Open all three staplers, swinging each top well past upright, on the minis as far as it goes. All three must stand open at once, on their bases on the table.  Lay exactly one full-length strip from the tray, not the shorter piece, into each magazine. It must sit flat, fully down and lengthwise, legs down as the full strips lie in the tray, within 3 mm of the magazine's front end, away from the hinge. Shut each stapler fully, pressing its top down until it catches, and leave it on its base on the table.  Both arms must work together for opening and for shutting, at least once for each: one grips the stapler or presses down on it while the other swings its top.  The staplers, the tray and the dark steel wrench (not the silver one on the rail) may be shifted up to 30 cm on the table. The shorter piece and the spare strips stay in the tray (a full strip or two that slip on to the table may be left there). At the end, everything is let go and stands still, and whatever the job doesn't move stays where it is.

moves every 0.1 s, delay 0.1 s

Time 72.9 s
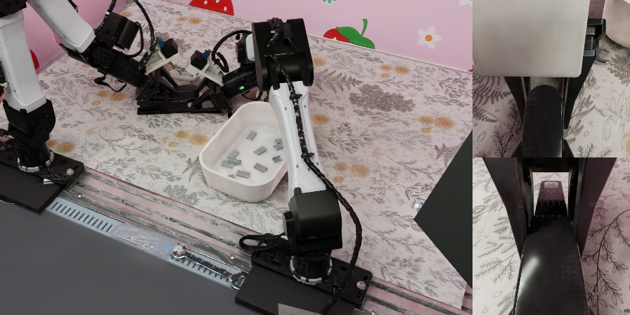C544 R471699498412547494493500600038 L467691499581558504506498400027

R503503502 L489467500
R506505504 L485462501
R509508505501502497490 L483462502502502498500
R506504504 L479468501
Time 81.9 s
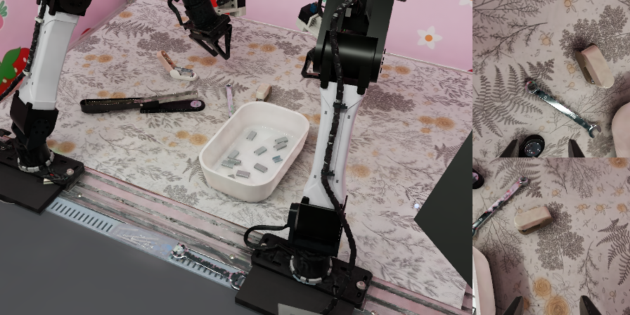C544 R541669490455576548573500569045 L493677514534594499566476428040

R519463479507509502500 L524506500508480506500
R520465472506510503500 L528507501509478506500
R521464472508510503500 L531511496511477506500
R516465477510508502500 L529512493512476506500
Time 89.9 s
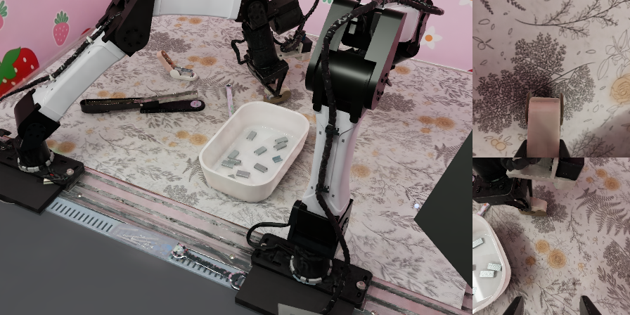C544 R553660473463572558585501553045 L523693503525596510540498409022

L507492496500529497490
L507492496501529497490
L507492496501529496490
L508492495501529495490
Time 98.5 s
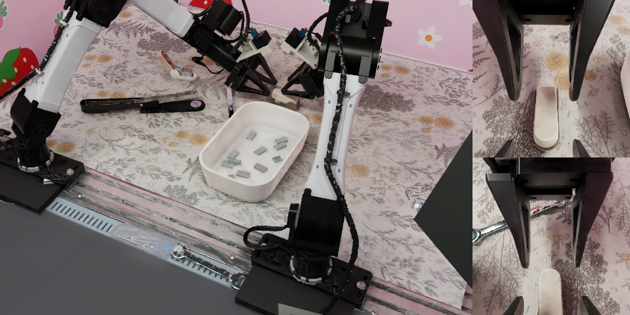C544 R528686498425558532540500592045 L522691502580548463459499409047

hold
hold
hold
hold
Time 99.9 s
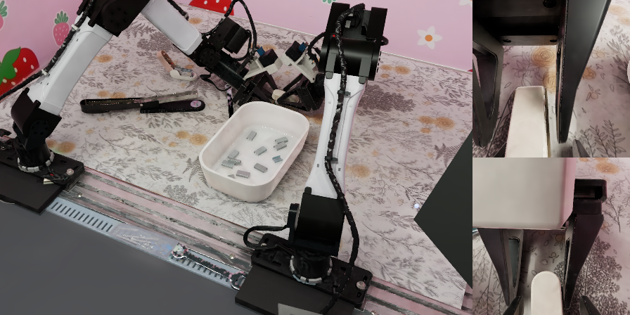C544 R526693499420551533539500592045 L526699497580545460456499410047

R500498500 L505499509501496501500
L505499509501496501500
L505499509501496501500
L504499507501496501500
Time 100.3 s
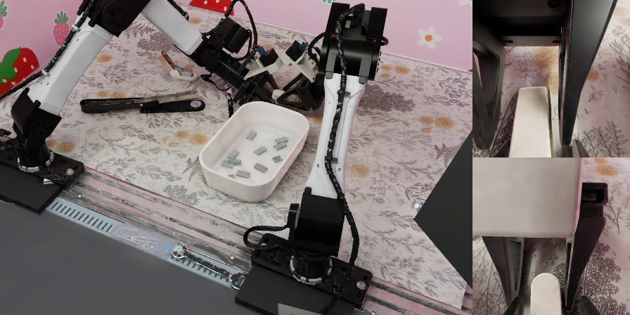C544 R526693499420550533538500592045 L527699498580546461457499410047

L503500505
L501500503
L501499501
L499499502
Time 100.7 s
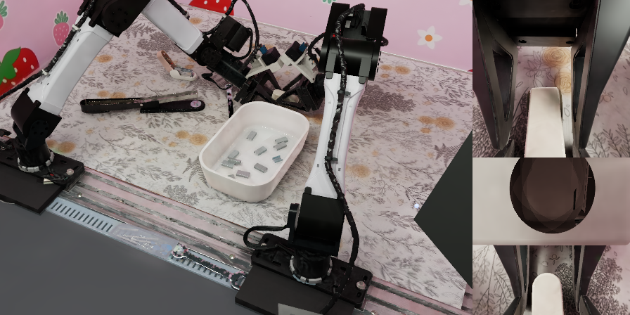C544 R526693499420550533538500592045 L527699499581547464460499408047

L496499504
L496499503501500499460
L497499501501501499460
L497500500501501499474
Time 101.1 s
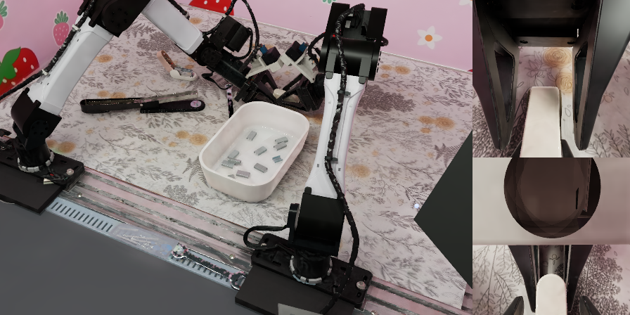C544 R526693499420550533539500592045 L527699499581547464460499408026

L497500500500501499474
L497500500500501499474
R500499500501500500473 L497500500
R500499500501500500473 L497500500
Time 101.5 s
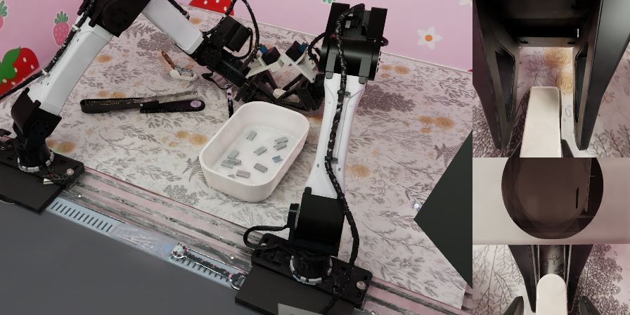C544 R526693499420550533539500592032 L527699499581547464460499408026

R500498500501500500486 L497500500
R500498500500500500492 L497500500
R501499500500500499495 L498500500
R501499500500500499495 L498500500
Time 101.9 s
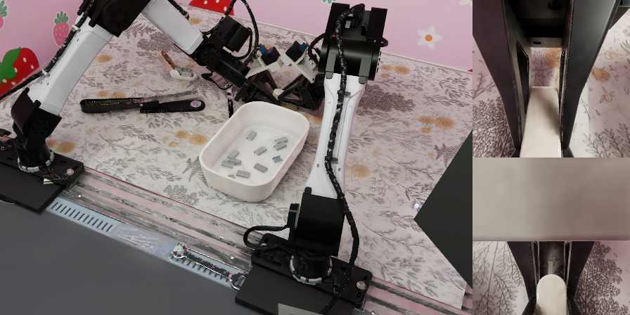C544 R526693499419549534538500592022 L527699500581546464460499408026

L498500499
R502497499501500505506 L498500499
R503495498504500510500
R504493498506500514500
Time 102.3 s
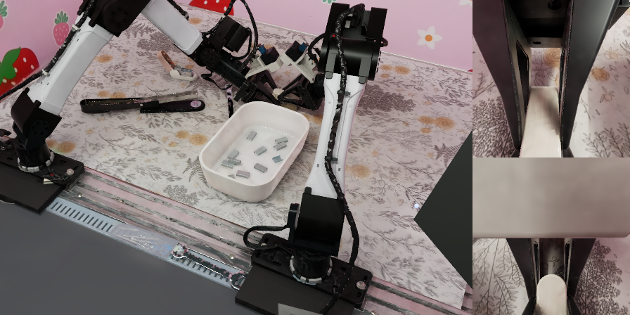C544 R525693499419547534538500592022 L527699500581546464459499409026

R506492497507499518500
R505493499506499515500
R505496499504499512500 L499502501
R502498501508504505520 L498503501
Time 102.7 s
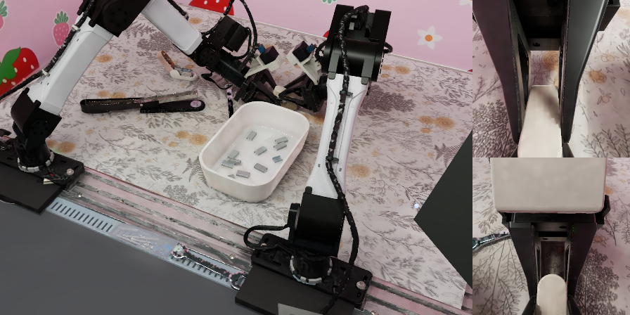C544 R526691498414538536538499592022 L527698499582544463459500409026

R501499502513509499520 L498503501
R500498504518513493513
R501490514522515489500 L502500502
R504490518518512490500 L502500506501496502490
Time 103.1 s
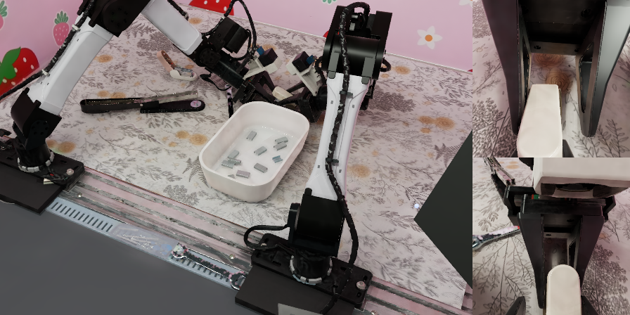C544 R525693495418535545545492589042 L526699498580545460456499410026

R503490519513508493500 L502500508501496502490
R503489518509504496500 L502499507501496501490
R504491514507503496500 L502499506501497501490
R504493511506503496500 L501499504
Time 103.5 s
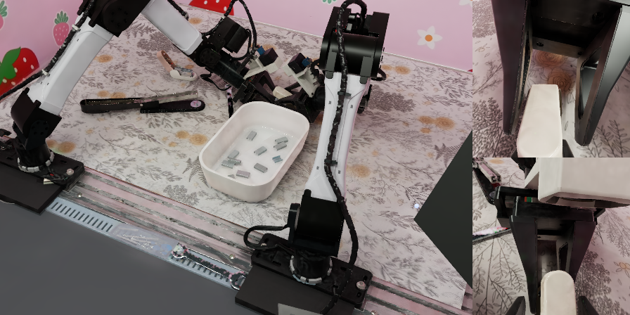C544 R525693496422534553550482585042 L526699498580545461457499410026

R503494510505502496500 L501499503
R502494508504502497500 L501499502
R501495505503501498500
R502496506
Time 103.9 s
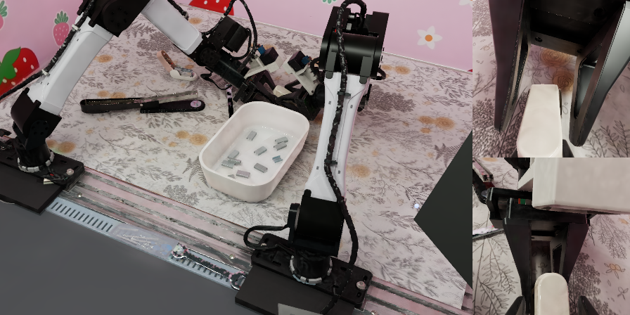C544 R526691499424534556551478583042 L527699499581546463459500409027

R504498507
R504498508
R505498510
R505502509
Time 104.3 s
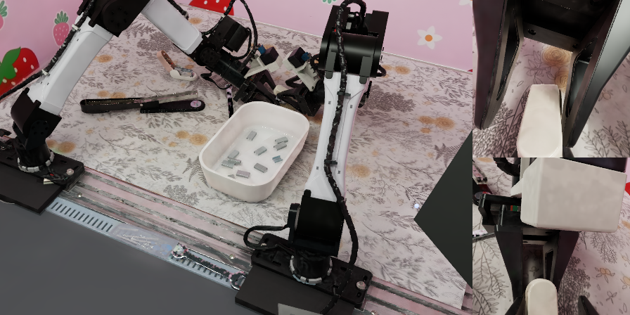C544 R526690500425534557551475582042 L527699500581546464459500409027

R505504507 L499500497
R505506505 L499500495
R504508503 L500500493
R504509503 L500500493
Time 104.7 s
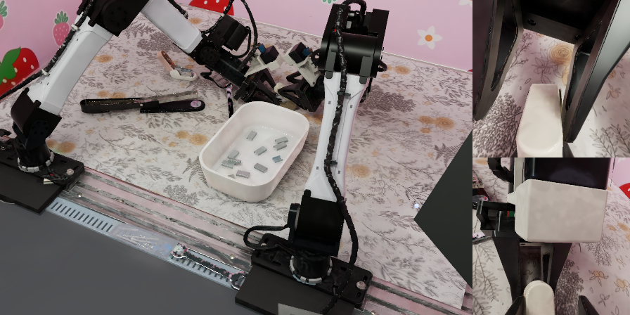C544 R527688502425534557551476582042 L527699501581547466461501408027

R503509503 L500500493
R503509503 L499500494
R503508503 L499500494
R503506502 L499500495
